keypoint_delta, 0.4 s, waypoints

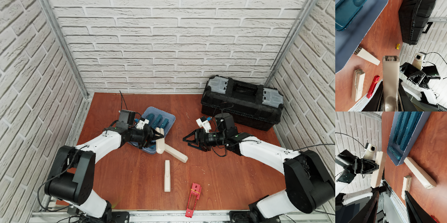R 100 714 424, -88 45 16, 47 88 7, 51. L -28 725 447, 86 47 18, 42 -87 26, 25. Camera 877, 1 77 64, 100 -1 0

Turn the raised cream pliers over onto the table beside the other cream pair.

R479504496548611455588552530 L478494438391633487393572505
